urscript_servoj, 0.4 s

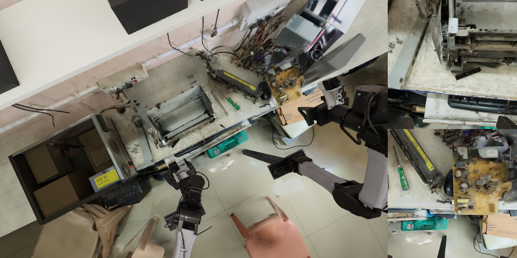R joints -13 75 100 -83 -5 -12, 276 -358 326, 51 -3 -86, -2 -100 2, 92. L joints -39 61 46 -38 -31 -33, 272 208 170, 72 9 -69, 9 -100 -4, 76. Camera 355 87 959, 4 -2 -100, -44 -90 0
servoj([-0.2352, 1.3176, 1.7429, -1.4544, -0.0813, -0.2026]) # right
rq_move(0) # right
servoj([-0.6773, 1.0683, 0.7966, -0.6578, -0.5326, -0.5733]) # left
rq_move(45) # left

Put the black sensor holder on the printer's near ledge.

servoj([-0.8559, 1.2786, 0.5526, -0.1263, -0.8684, -0.7880]) # left
rq_move(47) # left
